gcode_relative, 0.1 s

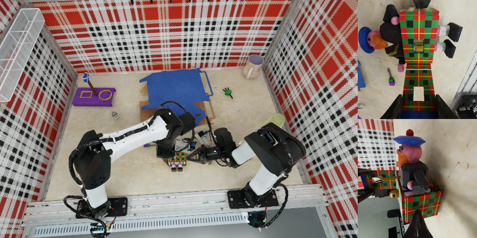R 180 -59 45, -1 93 -37, 5 -37 -93, 0. L 186 49 117, 0 16 -99, -100 3 0, 45. Camera -111 3 874, 51 -3 -86, -6 -100 0

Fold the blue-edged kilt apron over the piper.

T1 G91 G1 X-0.1 Y0.3 Z0.1 A0.0 B0.0 C0.2 S0.0
T2 G91 G1 X0.0 Y-3.5 Z0.1 A1.5 B-0.1 C0.0 S30.4
